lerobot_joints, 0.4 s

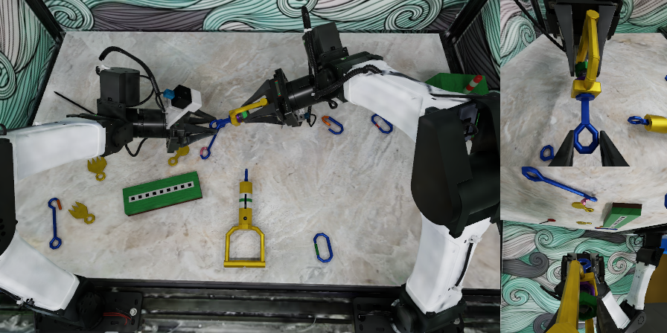R joints 21 119 88 -31 -65 114, 373 1 152, -14 92 -37, -98 -19 -10, 24. L joints -11 102 52 7 59 43, 359 84 126, 19 -92 -34, -98 -18 -7, 24. Camera -2 -18 698, 42 3 -91, 2 -100 -2
{"right_j1.pos": 21.0, "right_j2.pos": 118.7, "right_j3.pos": 88.1, "right_j4.pos": -31.3, "right_j5.pos": -65.4, "right_j6.pos": 113.8, "right_grip.pos": 26, "left_j1.pos": -11.5, "left_j2.pos": 102.5, "left_j3.pos": 52.4, "left_j4.pos": 7.0, "left_j5.pos": 58.9, "left_j6.pos": 43.0, "left_grip.pos": 27}

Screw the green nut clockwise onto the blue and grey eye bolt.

{"right_j1.pos": 21.3, "right_j2.pos": 117.7, "right_j3.pos": 86.3, "right_j4.pos": -28.7, "right_j5.pos": -65.4, "right_j6.pos": 63.8, "right_grip.pos": 0, "left_j1.pos": -11.8, "left_j2.pos": 102.3, "left_j3.pos": 52.9, "left_j4.pos": 6.9, "left_j5.pos": 58.9, "left_j6.pos": 43.1, "left_grip.pos": 0}
